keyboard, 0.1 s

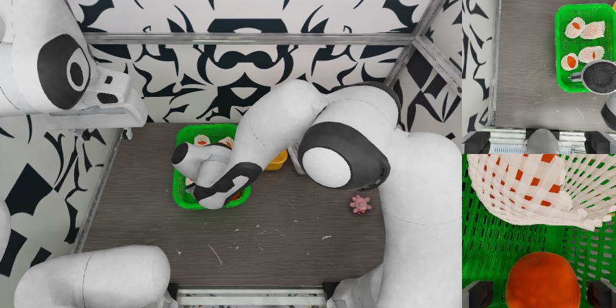R -11 801 464, 46 88 10, 86 -47 20, 78. L -274 413 378, 0 100 0, 100 0 5, 78. Camera 858, 0 79 62, 100 -1 0

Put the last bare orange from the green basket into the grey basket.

R> f2 s1
